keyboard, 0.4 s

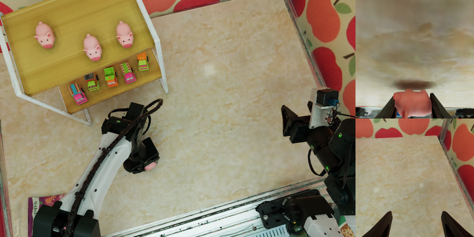R 318 587 138, -10 57 81, 99 -1 13, 70. L -92 747 -8, 24 91 -34, 85 -3 52, 44. Camera 769, 0 98 19, 100 0 0

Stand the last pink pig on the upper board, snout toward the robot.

R> x1 L> s1 x4
